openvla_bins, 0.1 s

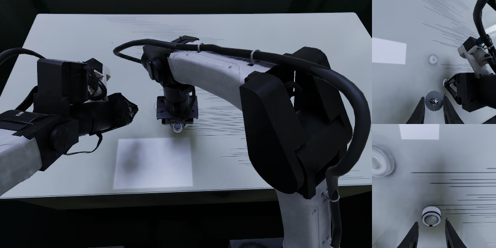R -23 0 600, -1 48 87, 100 -3 3, 33. L -135 -33 513, 37 -18 91, 88 -26 -40, 23. Camera 561, 3 -47 -88

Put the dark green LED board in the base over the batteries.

129 122 115 132 118 132 90 128 128 128 128 128 128 49
